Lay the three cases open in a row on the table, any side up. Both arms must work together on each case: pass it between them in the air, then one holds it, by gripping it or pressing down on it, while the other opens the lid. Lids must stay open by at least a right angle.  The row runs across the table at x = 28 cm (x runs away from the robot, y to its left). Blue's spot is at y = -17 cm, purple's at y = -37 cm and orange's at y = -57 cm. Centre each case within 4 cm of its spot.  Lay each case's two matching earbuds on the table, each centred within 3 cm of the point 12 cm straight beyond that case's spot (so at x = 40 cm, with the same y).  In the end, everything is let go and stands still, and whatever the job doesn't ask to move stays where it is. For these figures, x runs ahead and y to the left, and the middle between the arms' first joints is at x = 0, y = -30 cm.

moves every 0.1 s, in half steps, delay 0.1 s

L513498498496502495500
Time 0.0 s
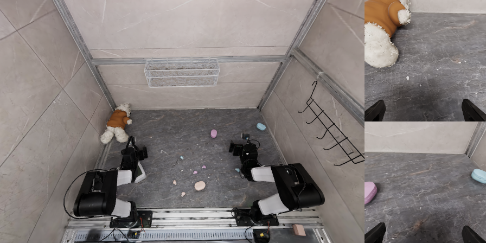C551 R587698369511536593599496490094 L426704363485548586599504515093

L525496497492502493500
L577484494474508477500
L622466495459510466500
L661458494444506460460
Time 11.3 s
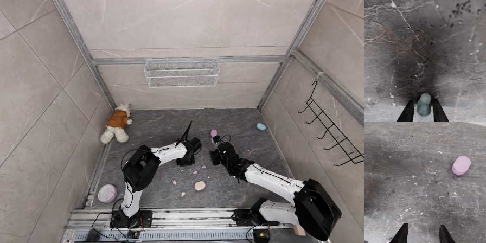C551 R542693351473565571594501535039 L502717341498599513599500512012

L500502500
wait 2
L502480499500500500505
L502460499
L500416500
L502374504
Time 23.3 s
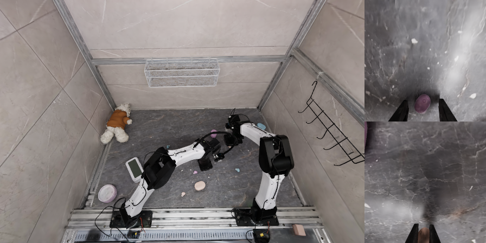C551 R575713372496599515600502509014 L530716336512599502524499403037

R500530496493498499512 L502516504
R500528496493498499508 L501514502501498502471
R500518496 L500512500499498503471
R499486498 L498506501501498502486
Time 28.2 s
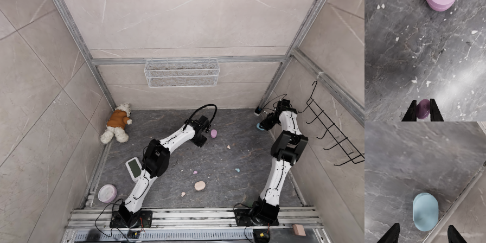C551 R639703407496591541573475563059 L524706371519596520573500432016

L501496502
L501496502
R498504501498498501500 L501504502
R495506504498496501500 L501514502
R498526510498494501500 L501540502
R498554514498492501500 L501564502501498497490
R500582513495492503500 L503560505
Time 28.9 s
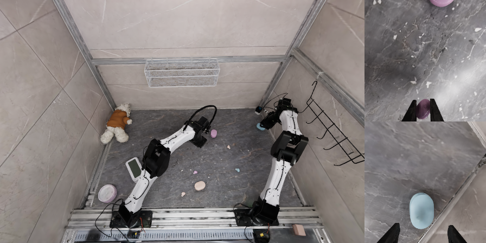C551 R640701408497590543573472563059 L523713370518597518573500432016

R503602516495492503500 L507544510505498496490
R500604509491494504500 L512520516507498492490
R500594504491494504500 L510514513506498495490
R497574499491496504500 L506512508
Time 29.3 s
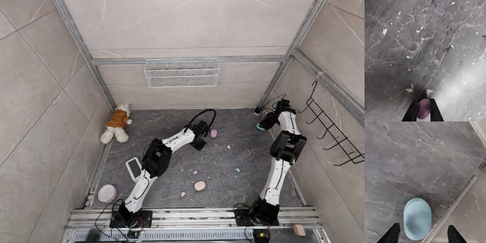C551 R641706410497590543572472564059 L523716371519596520573500432016

R496566497491496504500 L505506506
R494566496491496504500 L503508505501498497514
R495566494491496504500 L502508504499498498511
R495566494489496505500 L501508502499498498508
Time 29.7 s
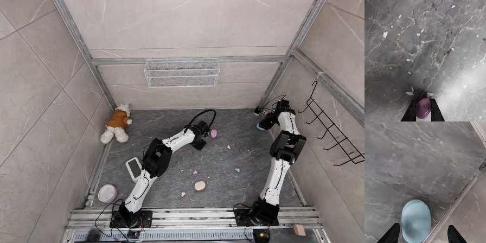C551 R641706411497590544571471564059 L524716371520596521573500432027

R494566492489496505500 L500510500
R494560492489496505500 L500490500
R495540494493498503500 L499468498
R496514497 L497424499
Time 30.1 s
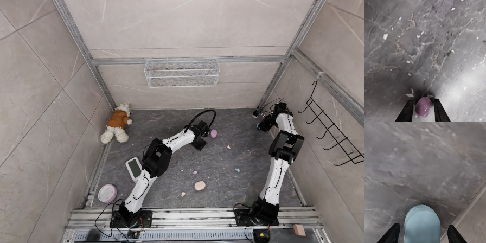C551 R640714410495592540571475566059 L524716371520596521573500432026

L501384502
R500496500 L501396502
R500496500 L493432494
L483480484492500506500
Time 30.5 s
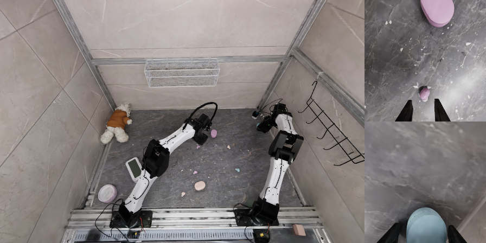C551 R640715410494592540571476566059 L525702373522595523573500432026

R500496500 L483492484492500506500
L492488493
L496486497
R500496500 L498486501
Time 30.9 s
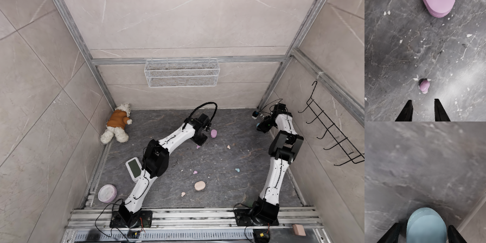C551 R640715410494592540571476566059 L524702371519596521573500432026

R500496500 L500484500
L501486502
L498492501
hold
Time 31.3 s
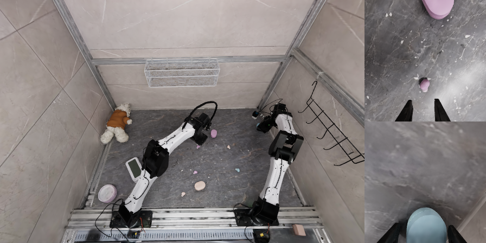C551 R640715410494592540571476566059 L524700372520596521573500432026

hold
hold
hold
hold
R500496500500500500472 L494496492497508499500
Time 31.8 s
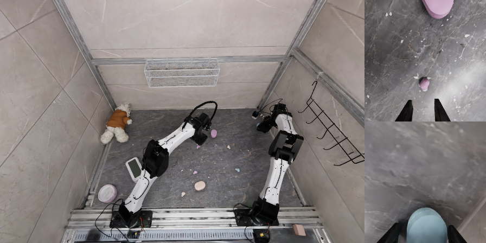C551 R640715410494592540571476566059 L524701371519596521573500432026

R502496499500500500472 L487492482492516497500
R500496500500500500485 L454474445478546486500
R500496500500500500491 L419456410466574474500
R500496500500500500491 L388432381466596447540
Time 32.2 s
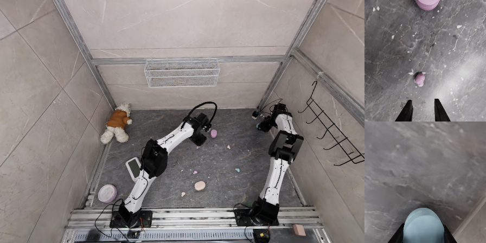C551 R640715410494592540571476566042 L519700365525597507562490422026

R501496502502500499491 L385416366473606420540
R500484496 L391416350494602394537
R498472490 L406418345512594372516
R492434473 L425424356531572370508
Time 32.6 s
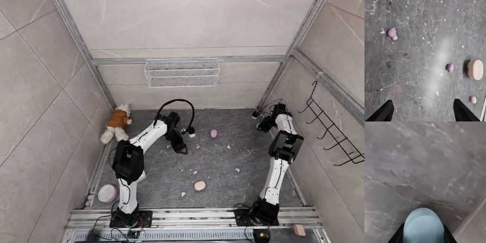C551 R639715409494592539571477566042 L492688343563575478511464407081

R486398460 L443420381546550369500
R482388462506498499490 L473434420543530400500
R482396471510496498490 L496448451533518429500
R447432463518484500490 L512464474521512455500
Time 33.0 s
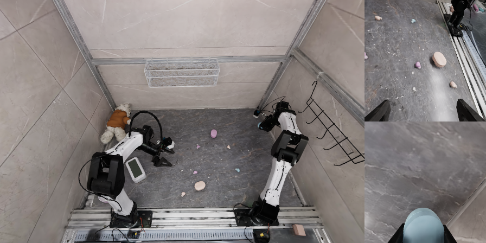C551 R637701404494591541571475566042 L484681333585548479486482403081

R415468452521472503490 L511478481506508471500
R376478439536458505490 L507488483499504480500
R351456458555446503490 L506492484493502486500
R338438466568438503490 L506494484490500489500
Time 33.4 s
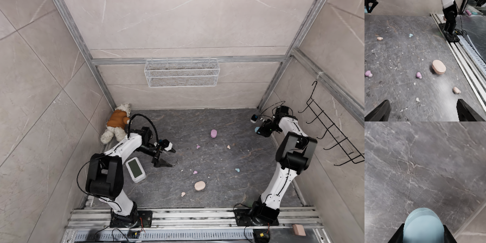C551 R620703388483589542562476575042 L486679332588543479481491402081

R335428474575434504490 L504496485490500489500
R338432471577432508490 L502498486489500492500
R334442464573432509490 L502498490493500494500
R332444458570430513490 L500500496
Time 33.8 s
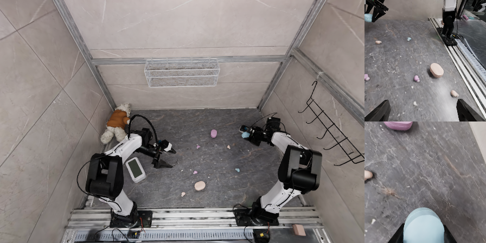C551 R594697377463573557539456581042 L486678330590538477480489403081

R327442454569430516490
R327440449569430518490 L500504500
R328440442567430519490 L499504503
R329440438568428521490 L499506503
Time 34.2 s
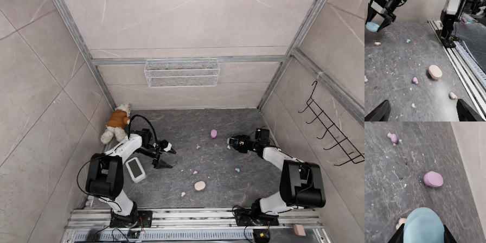C551 R566694366437554556516438577042 L486678330590537477480488403081

R329440435566430522490 L499504503
R330440432565430525490 L499504503
R331438430566430526490 L501504502
R332440427563432530490 L501504502
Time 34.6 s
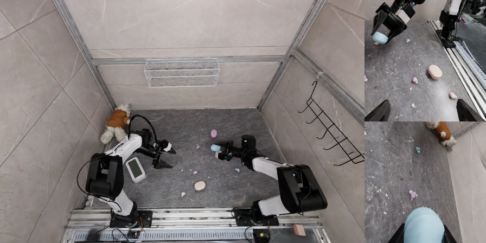C551 R538689353414533539497420560042 L486678330590537477480488403081

R335452423557434531490
R336456421555434531490
R340452421556436533490
R352446431554442534490
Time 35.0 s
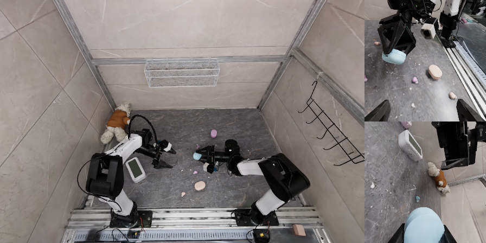C551 R507687337401515504488408536042 L486678330590537477480487403081

R363440441552448535490
R409452462540464528490
R447466477527478520490
R480482492518492514490
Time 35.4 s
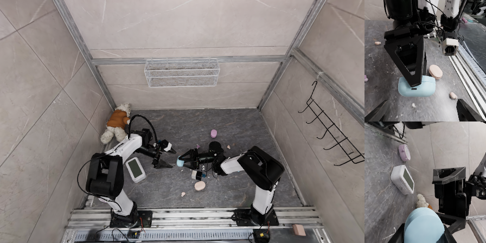C551 R492681329401504485493402518042 L486678331590537477480488403081

R490490502511498510490
R493496508508500507490
R494498510507502506490
R495496509504502505490
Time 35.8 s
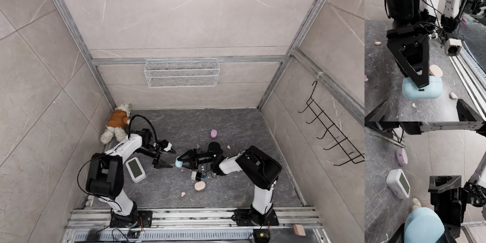C551 R492680329401502483495401516042 L486678331590537477480488403081

R495498509504502505490
R495498509
R497500508
R498498505
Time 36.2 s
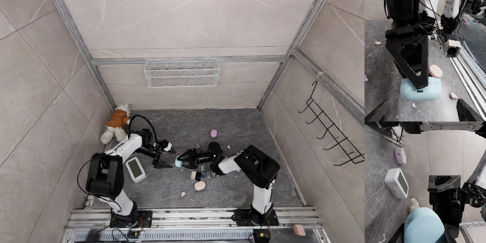C551 R492680330401501484497401514042 L486679331590537477480488403081

hold
hold
hold
hold
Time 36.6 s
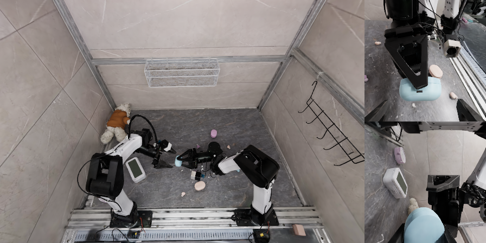C551 R491680330401501484497401514042 L486679331590537477480487403081

hold
L502502499499498498500
L513506498498494490500
L521508499497492484500
L530500503498490477500
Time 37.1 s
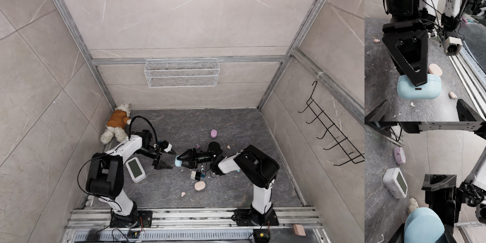C551 R491680330401501484497401514042 L487684329591536478483482403081

L538484506502492468500
L534472510506494471494
L526464512509496473494
L518460514509498478500
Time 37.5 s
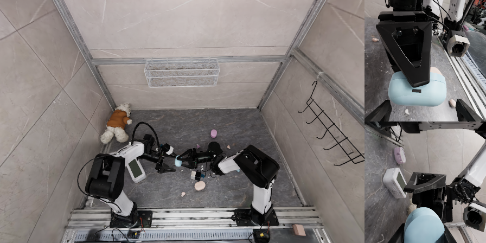C551 R491680330401501484497401514042 L490686329594529480485481403076

L512462507509500482500
L511464504508502485500
L509468500507502488500
L508468498507502488500
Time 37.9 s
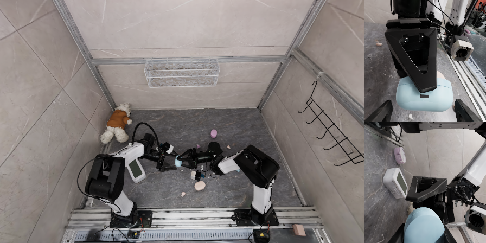C551 R491680330401501484497401514042 L491684330595526481486482403076

L506472499506502490500
L504480500506502493500
L503492501
hold
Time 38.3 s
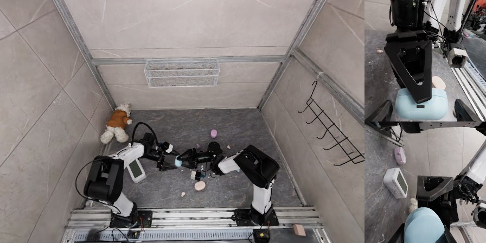C551 R491680330401501484497401514042 L492681330596522481484485402076

hold
hold
hold
L500500504503500501469
L500500504501500502469
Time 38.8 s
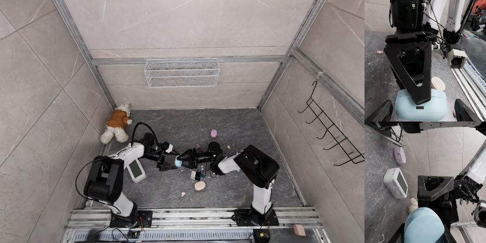C551 R491680330401501483497401514042 L492681330596522481484486402061

L502500504500500500484
L502500504500500500487
R501502502499502498529 L502500504500500500487
R501502502499502498529 L502502504500500500487
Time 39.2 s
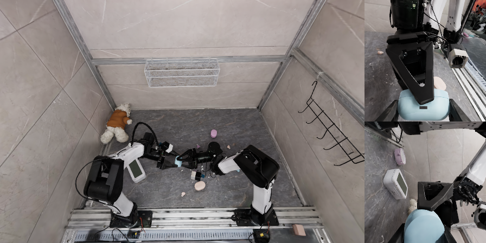C551 R491680330401501483497401514059 L492681330596523481484487402058

R500502500500502500519
L500504500
R501498497502498499500 L500504500497500504490
R501494497 L500504500498500505490
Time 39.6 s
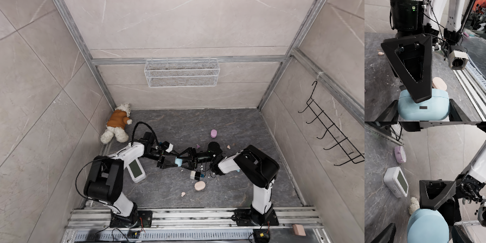C551 R491680330401501485496401515069 L492680330596523481484487402058

R500484500500498491500 L500504500499500516490
R498472501499496485500 L499506498500502529490
R499456503499496480500 L499508498503502539490
R498448501499494479500 L498508496505504542490
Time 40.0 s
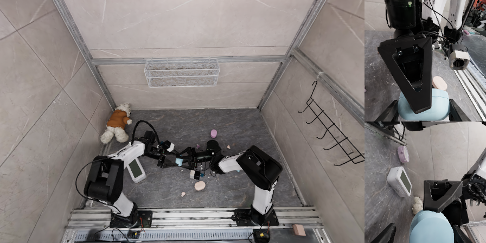C551 R490677331401507484491402515069 L493680331593529480483488402058

R499468498495494476500 L495510494502502537490
R501480497494494478500 L489514492502500532490
R504482494498494486500 L487518491500498524490
R506478493502496495500 L486516489501498520490
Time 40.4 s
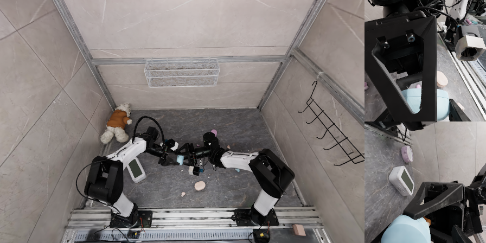C551 R490676332403519482478405520069 L494679332590539479483487402058

R512468492 L489514490499498516490
R517458494506498504500 L489510492500498513490
R526446494507498506500 L492508493501500511490
R535438494508496507500 L493508494500500509490
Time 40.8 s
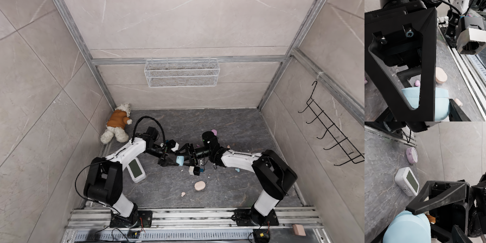C551 R492676332404521482475406522069 L493679331588543480484487402058

R543440493509496509500 L496510495498500505490
R550442489510494511500 L496512495498500505490
R550450485511494510500 L498508496
R549476472503492505500
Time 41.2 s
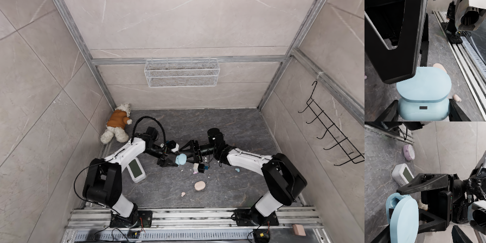C551 R499668334403519486479404517069 L492681330586547480485486402058

R546506485480504494500 L503500501496498500490
R545522505460518486500 L500504504489494505490
R554532539431542475500 L492520511466478532490
R563542563409564468500 L482532518447464556490
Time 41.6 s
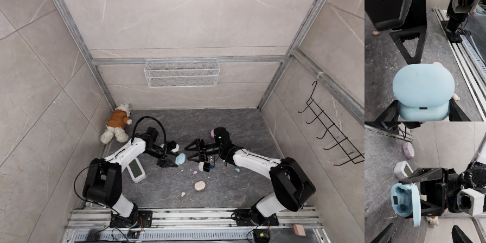C551 R506671338403525495475411538069 L491683330582553479491476403058

R573550578393582467492 L474544528435444577490
R576552586387592467492 L465552534429428593490
R574550591390602473495 L458562533434410598490
R576546594394608477500 L455566535440398602490
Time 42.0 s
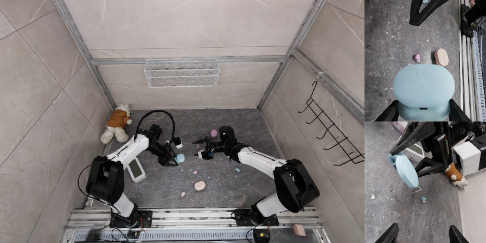C551 R516679350411542517488441580062 L488688332564574480527454416058

R579552595398614482500 L451566537457386600490
R581560596400620486500 L450564544471378598490
R584570597408626488500 L447558547490374591490
R587570594414630492500 L447554552505372584490
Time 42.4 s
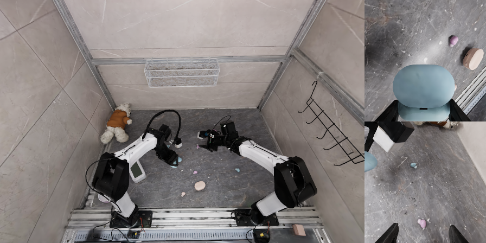C551 R527685366433563539535481592062 L483698333529595486582468453058

R589566593427634495500 L456542552514392566490
R591562594437638494500 L466530549521412550490
R591558594451640495500 L477516544519440531490
R592558591460640495500 L486506536517462516490
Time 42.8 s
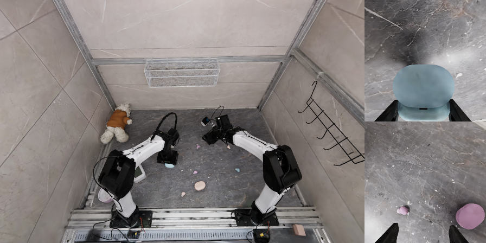C551 R538695382466580549584503554062 L479703336504600496600496491058

R591554583472634493500 L494502529512478507490
R589550575481628493500 L498502523509488505490
R572536548489598492500 L501502520508492503490
R554522525495570494500 L501502520505494502490
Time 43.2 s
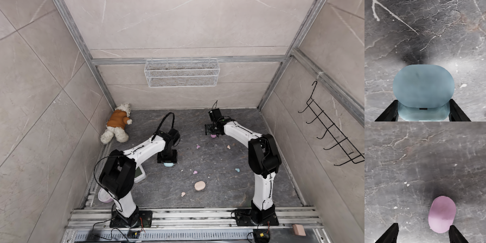C551 R548703396499587550600503496062 L478703338501600499600499499058

R537508504497542495500 L501502517505496502490
R522500500499524498500 L502500514
R513500500499512498500 L502496510
R508502503499508498500 L503496507
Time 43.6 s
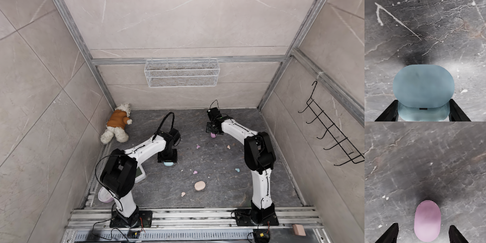C551 R552704396508587548598502481062 L478704339500600501600500501058

R506500504
R506502504
R505504502
R504504500
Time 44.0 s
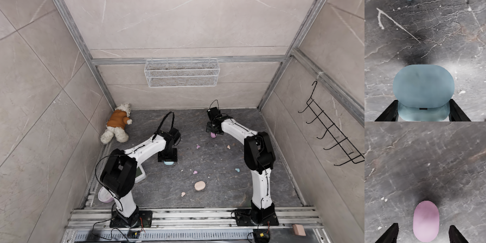C551 R553704396509587548598501479062 L478704340500600502600500501058

hold
hold
hold
hold
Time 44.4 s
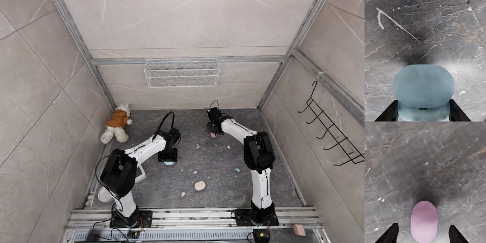C551 R553704396510588547598501478062 L478704340500600502600500501058

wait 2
R498508501 L499508498
R500516500 L499516498
R502542499 L499540498499498498490
R503566501501502502500 L498564496
R505572496 L496568491
R505562496 L497556493
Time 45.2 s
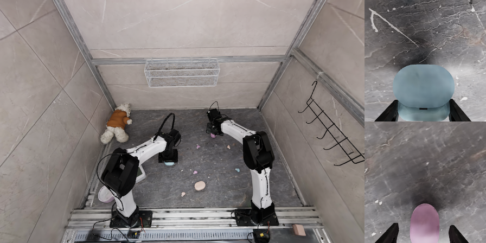C551 R553711396510588547597501477062 L478710340500600501600500501058

R502532499 L499530498
R499512503 L500514500
R498506501 L498512496
R498510496 L496512491
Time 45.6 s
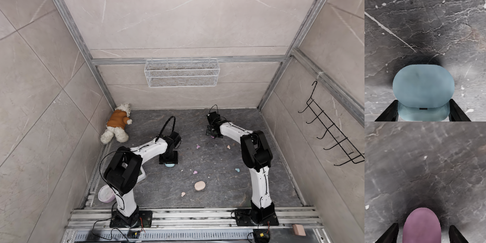C551 R554714397510587548597501477062 L479713341501600503600499501058

R499510494 L495512489496498500514
R499510494 L494512487496498500514
R499510494500500500470 L495510489496498500511
R500506496500500500470 L496508491
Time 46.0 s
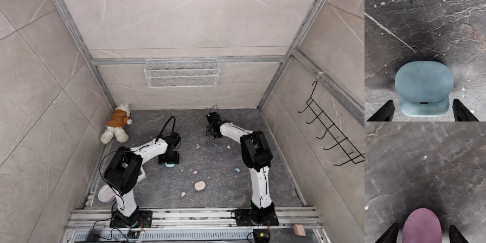C551 R554715396510587548597501477048 L478714340500600502600500501071

R499502498500500500484 L498486496
R499500498500500500492 L499466498
R499480498500500500491 L499426498
R499462498500500500491 L504388503
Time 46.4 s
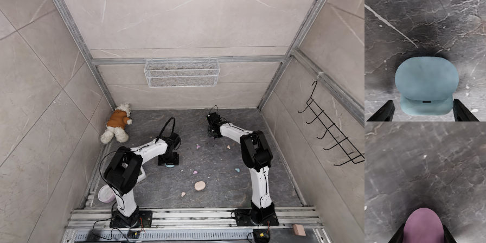C551 R554715397510587548597501477041 L478713339499600499600501501071

R501422497 L515390508508502485500
R501382497 L520408506513504472500
R486376489504502518490 L543426506523516440500
R472384478510506535490 L566430517533528416500
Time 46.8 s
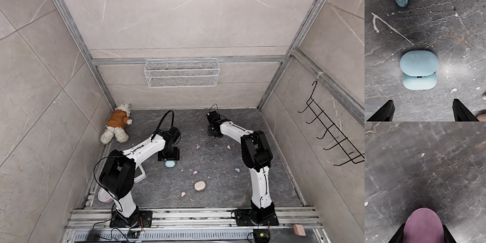C551 R553707396509588546597503476041 L481700340515599505599485500071

R439402436506510577490 L590424530550544396510
R408420404500512611490 L615410547569556385510
R381422386490510638490 L630396555586568384505
R361406389485506654490 L636382562602576383500
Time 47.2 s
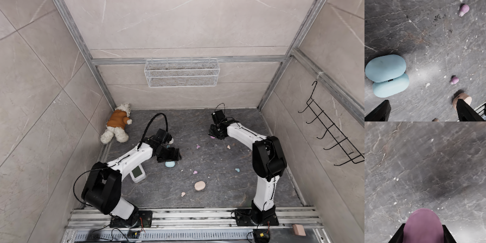C551 R547701380480588543587536467041 L490697341556581515582447480081

R346392396475496656490 L624372561606574396500
R341384394465484654490 L610368554606570407500
R349382397460470639490 L579388540588552434500
R362380395457460624490 L551408524567538455500
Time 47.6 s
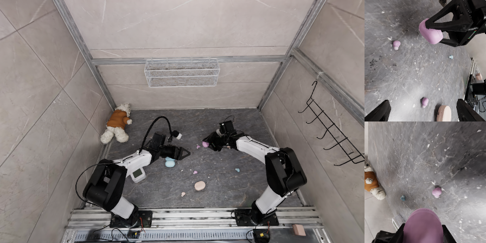C551 R526695361424559528540576449041 L506689348590541517542434437081

R396388421471460593490 L528422511548524471500
R421398442485464567490 L517438507537516480500
R454418469498474543490 L510454506526510485500
R474444479502482528490 L507462506523508489500
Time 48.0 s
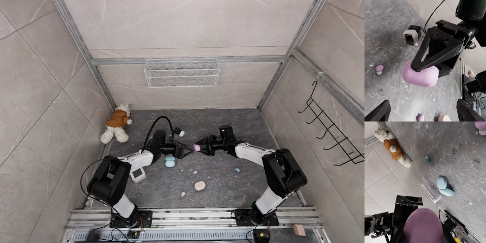C551 R517686354408536514522580444041 L508684349593533515534438429081

R483462484504486518490 L505468506520506491500
R487470486506488513490 L504472505518506491500
R488470488507488510490 L502476504514506493500
R490474487506488508490 L502482504512504497500
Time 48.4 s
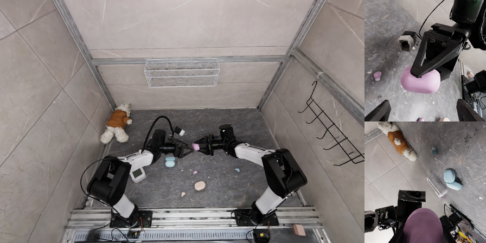C551 R516684354406532512520580444041 L509682349594529515530441425081

R490476489505490506490 L501490502506502499500
R493480494507494506490 L501492502
R496482500506496504490 L501494502
R497484504507498501490 L501494502
